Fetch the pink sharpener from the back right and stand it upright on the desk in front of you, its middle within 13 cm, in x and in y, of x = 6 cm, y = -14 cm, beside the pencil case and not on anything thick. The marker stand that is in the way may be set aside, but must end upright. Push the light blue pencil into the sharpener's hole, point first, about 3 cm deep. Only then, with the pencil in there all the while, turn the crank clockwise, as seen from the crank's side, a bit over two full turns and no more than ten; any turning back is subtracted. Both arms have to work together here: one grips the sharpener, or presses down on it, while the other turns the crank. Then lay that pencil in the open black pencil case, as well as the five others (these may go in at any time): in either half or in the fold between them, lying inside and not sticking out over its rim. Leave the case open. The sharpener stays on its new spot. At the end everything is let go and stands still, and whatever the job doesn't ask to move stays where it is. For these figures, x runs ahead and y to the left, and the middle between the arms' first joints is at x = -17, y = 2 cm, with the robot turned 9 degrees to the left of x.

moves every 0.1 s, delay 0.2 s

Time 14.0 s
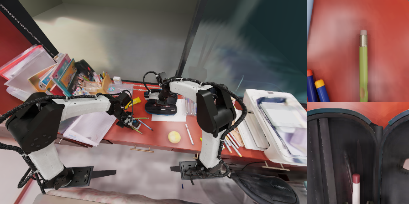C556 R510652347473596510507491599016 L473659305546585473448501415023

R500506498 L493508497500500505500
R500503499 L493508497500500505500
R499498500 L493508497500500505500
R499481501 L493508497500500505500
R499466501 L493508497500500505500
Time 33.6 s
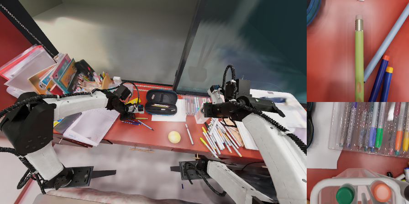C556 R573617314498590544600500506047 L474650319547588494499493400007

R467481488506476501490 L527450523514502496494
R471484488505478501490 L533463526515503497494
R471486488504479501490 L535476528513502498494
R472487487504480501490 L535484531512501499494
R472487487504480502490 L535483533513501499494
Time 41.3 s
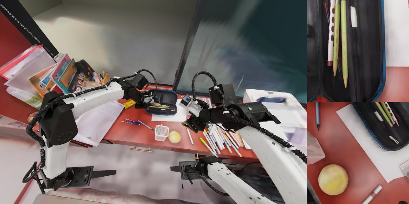C556 R547614304462586534562496578073 L493641334546588509486518403047

R525485522510515504500 L468484481500504493500
R525485523510515504500 L469485481499504494500
R526486523510516504500 L468489480499505494500
R527487524510516503500 L467493478499505494500
R527488524509517504500 L466497476498505495500
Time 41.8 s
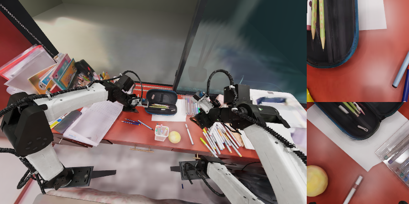C556 R559614310470584545577494563073 L478639327548588506484515402047

R527488525509517504500 L468504477498505495500
R528487525509518504500 L471509479498505495500
R529487526510518503500 L471515478498505495500
R534487528510521503500 L480511483499504495500
R539487530510523502500 L489505489501504495500
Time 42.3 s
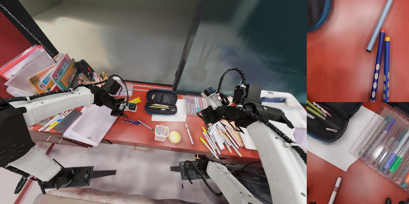C556 R570614315479582554589494545073 L463644319548588499482509402047

R534487526510520501500 L498498494503503494500
R537486527510521500500 L502494495503503494500
R540485528510523500500 L502493495502502495500
R537485525509520500500 L502492496501501495500
R540483527510522500500 L501493495501501496500
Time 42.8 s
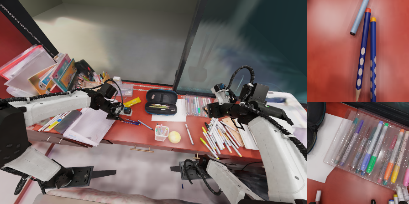C556 R582615322489579560597495523073 L460647318549587498479509403047

R544480529512524499500 L501493495501501496500
R539479526511521498500 L501494496501500497500
R543477528512522498500 L501497498
R546474530513524497500
R542472528513521497500
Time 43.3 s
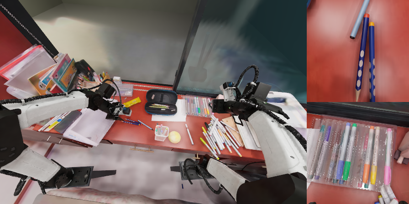C556 R593618327501578562600497501073 L460645317552585499479512403047

R546469531514523496500
R550466532514525496500
R545467530514522496500
R544477528513522496500
R544486527513522496500
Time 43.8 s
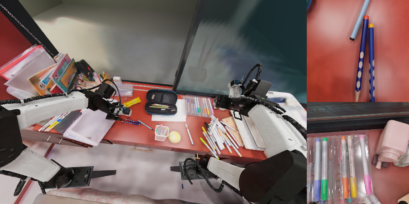C556 R606619334515577562598498478073 L460645317553585499479512403047

R544491527513522496500
R537497522513518495500
R529499518513514495500
R523502513511510495500
R520502513510509496500
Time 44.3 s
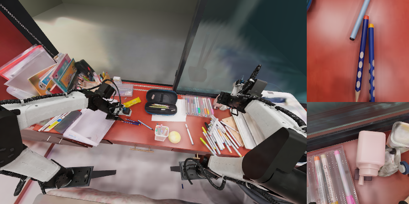C556 R614626339526575561592499461073 L460645317553585499479512403047

R519497513510508496500
R517493512510507495500
R516491511509506495500
R515491510508505496500
R514491510508505496500
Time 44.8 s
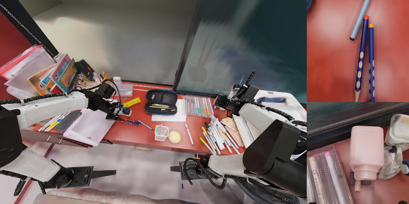C556 R616633339529574561591499458073 L460645317553585499479511403047

R514492509508505496500
R513493508508505496500
R513491509507505496500
R513487509507505497500
R514484509507505496500
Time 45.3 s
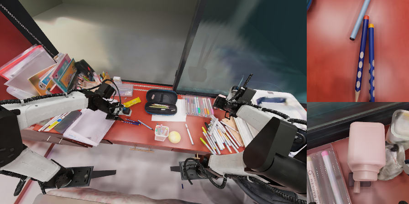C556 R616637339529573561591499458073 L460645317553585499479511403047

R513484509508505497500
R513484509507505497500
R513484509507505497500
R511486507506504497500
R509488506505503497500
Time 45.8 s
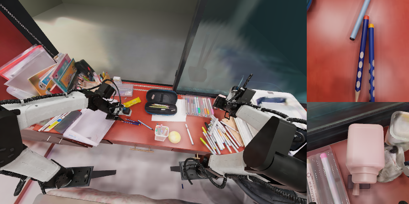C556 R617636340531572562590499456073 L460645317553585499479511403047

R506490505504501498500
R503493504
R502495503
R500496503
R500496502
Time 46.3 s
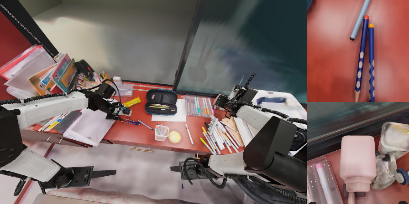C556 R620634341534569564589499454073 L460645317553585499479511403047

R500497502
R499498501
hold
hold
hold
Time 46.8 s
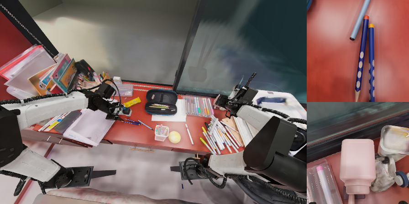C556 R620633342534568565589499454073 L460645317553585499479511403047

L505507498497502501500
L511513496494503502500
L517520494492505504500
L521522495491505504500
L522518492491506504500
L515511493493504503500
L509510494495502502500
L506511495496502502500
